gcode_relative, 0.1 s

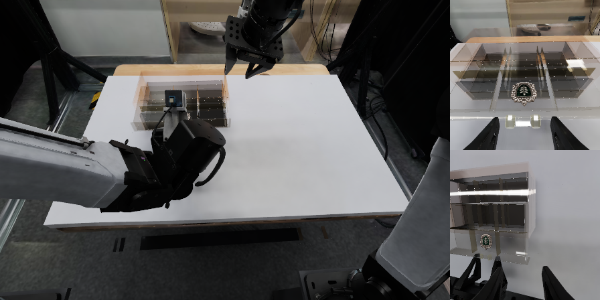R 396 -112 191, 25 26 -93, 1 -96 -26, 44. L 330 12 83, 92 3 -39, 2 -100 -3, 57. Camera 8 -51 460, 57 -6 -82, -6 -100 3

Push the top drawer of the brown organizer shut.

T1 G91 G1 X0.0 Y0.0 Z0.0 A0.0 B0.0 C0.0 S44.1
T2 G91 G1 X5.8 Y0.0 Z-0.3 A-0.1 B0.0 C-0.2 S58.1
